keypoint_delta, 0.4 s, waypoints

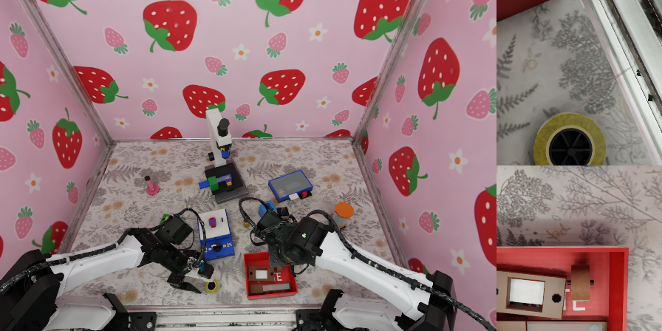R 96 737 290, -3 95 30, 100 0 10, 33. L -144 829 246, 58 79 -23, -36 -1 -93, 60. Camera 884, 0 77 64, 100 1 0

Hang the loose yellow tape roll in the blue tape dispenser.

R500500500495500499504500500 L516529496506501508498500501
